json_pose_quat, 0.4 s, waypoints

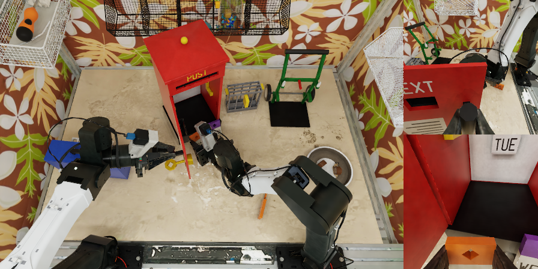R 371 41 81, 74 59 -33, 61 -79 -5, 46. L 246 102 256, 17 -96 -20, -99 -17 0, 17. Camera -5 10 855, 45 2 -89, 1 -100 -2
{"right": {"position": [0.371, 0.041, 0.081], "rotation": [0.208, -0.775, -0.248, -0.542], "gripper": 0.046}, "left": {"position": [0.246, 0.102, 0.256], "rotation": [0.406, 0.594, -0.499, 0.483], "gripper": 0.017}}

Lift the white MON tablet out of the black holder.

{"right": {"position": [0.402, 0.037, 0.054], "rotation": [0.133, -0.776, -0.178, -0.590], "gripper": 0.041}, "left": {"position": [0.244, 0.103, 0.255], "rotation": [0.407, 0.594, -0.501, 0.480], "gripper": 0.011}}
